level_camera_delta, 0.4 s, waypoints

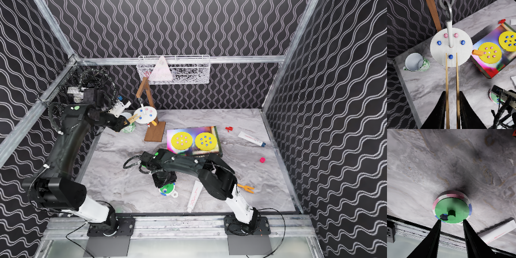R -144 812 303, -4 100 -4, 91 5 41, 40. L -322 579 506, 28 80 52, 86 3 -51, 21. Camera 867, -1 78 63, 100 1 0

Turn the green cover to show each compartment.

R500514501503500496495 L500500500
